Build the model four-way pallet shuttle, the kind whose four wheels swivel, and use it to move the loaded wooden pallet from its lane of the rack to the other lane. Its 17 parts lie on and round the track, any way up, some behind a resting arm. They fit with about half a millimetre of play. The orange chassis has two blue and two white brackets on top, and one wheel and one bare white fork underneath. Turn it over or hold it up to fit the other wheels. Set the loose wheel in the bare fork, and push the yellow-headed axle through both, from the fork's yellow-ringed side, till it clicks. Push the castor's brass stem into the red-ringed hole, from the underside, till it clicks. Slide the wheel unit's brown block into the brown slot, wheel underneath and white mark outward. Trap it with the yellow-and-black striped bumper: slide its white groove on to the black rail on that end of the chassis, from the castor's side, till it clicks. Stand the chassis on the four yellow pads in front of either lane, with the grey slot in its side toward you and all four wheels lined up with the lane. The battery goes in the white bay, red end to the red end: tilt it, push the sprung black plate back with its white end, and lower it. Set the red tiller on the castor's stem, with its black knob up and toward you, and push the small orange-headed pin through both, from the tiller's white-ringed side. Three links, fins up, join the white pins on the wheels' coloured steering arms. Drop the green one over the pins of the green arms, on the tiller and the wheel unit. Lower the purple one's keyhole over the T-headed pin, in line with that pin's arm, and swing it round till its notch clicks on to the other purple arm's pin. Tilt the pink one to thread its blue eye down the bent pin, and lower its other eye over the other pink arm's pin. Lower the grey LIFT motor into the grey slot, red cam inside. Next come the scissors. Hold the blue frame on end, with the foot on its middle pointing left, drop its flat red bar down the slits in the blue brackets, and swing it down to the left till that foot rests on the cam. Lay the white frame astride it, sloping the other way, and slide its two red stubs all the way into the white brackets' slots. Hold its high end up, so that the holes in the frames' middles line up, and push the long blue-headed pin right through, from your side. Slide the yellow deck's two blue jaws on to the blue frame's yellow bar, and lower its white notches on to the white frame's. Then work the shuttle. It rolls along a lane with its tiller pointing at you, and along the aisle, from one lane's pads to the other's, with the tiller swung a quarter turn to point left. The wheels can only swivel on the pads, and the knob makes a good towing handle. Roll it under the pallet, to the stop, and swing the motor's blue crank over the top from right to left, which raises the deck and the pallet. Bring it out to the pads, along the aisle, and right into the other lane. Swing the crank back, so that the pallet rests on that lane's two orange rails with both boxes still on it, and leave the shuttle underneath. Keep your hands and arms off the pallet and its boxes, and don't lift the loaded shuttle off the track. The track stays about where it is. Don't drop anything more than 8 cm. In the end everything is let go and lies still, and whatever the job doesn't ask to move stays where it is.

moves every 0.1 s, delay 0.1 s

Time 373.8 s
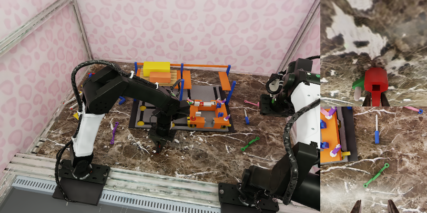C547 R598636367506591541599500485030 L501685359490596476594501465021

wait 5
L501490504
L502480507
L503468509
L505458511
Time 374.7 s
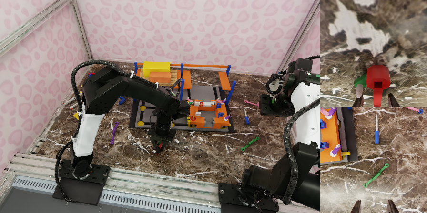C547 R598636367506591541599500485030 L501683359489596475594502465029

L502466509
L498475505
L496484502
L498486502
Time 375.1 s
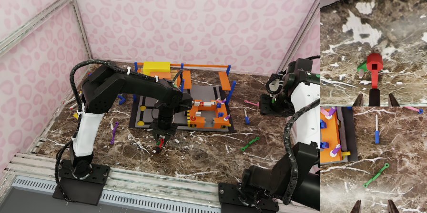C547 R598636367506591541599500485030 L502677361488596475594502465029

L501487503
L502487504
L502488504
L502492503
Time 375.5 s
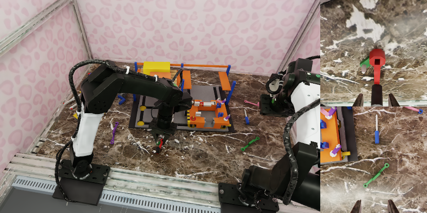C547 R598636367506591541599500485030 L502676361488596475594502465029

L501496502
L500500501
hold
hold
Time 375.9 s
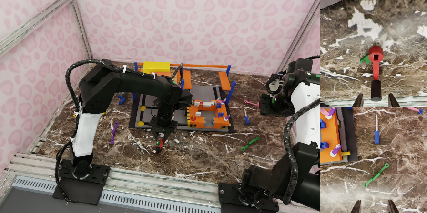C547 R598636367506591541599500485030 L502674362490596475594501465029

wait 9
R490502508499501503500 L495493510501499497500
R480505516497501505500 L490485519503498494500
R471508522496502507500 L483476527505498491500
R470509523495504507500 L478471528507498489500
